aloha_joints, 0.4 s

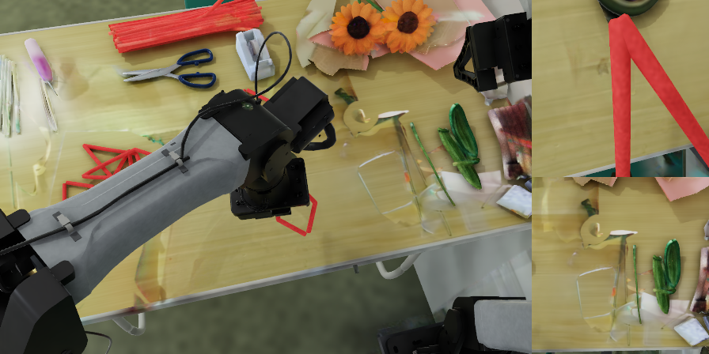R joints -13 78 99 -83 -5 -11, 280 -358 308, 47 -2 -88, -1 -100 1, 92. L joints -58 125 111 -65 4 -50, 243 -91 101, 5 -19 -98, -14 -97 19, 2. Camera -4 1 703, 44 -13 -89, -23 -97 3
[-1.005, 2.177, 1.939, -1.138, 0.064, -0.872, 0.02, -0.221, 1.358, 1.720, -1.454, -0.092, -0.200, 1.00]

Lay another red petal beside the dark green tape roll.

[-1.077, 2.346, 2.089, -1.142, 0.042, -0.912, 0.02, -0.221, 1.358, 1.720, -1.454, -0.092, -0.200, 1.00]
